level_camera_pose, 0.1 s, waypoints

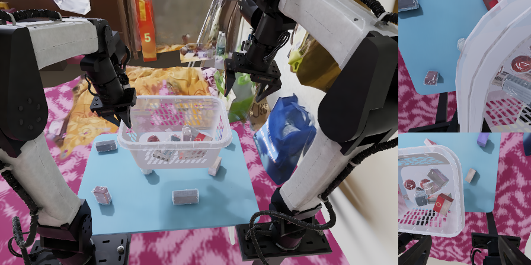R 120 323 488, -18 98 8, 98 17 3, 79. L -179 425 479, 17 99 2, 98 -17 7, 15. Camera 670, 3 68 73, 100 -4 0
R530581372482598508598517503079 L455606370517599502598483507015

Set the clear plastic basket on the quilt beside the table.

R529583369483598501598517501078 L458606368517599500599483503000
